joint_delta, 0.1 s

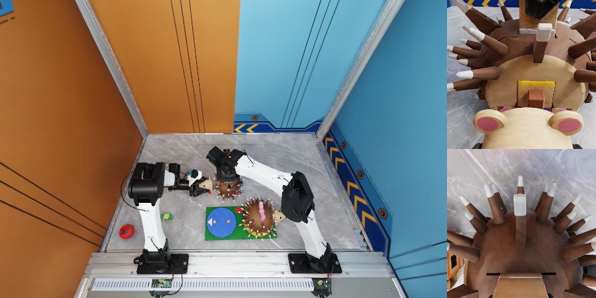R joints 50 125 113 -63 15 45, 346 42 118, 35 2 -93, 6 -100 0, 31. L joints 1 123 54 -3 77 71, 346 144 40, 8 -97 -21, -100 -9 0, 60. Camera -124 56 884, 65 0 -76, 0 -100 -1

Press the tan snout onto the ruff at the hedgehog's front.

R500500500500500500469 L489476482529514468458
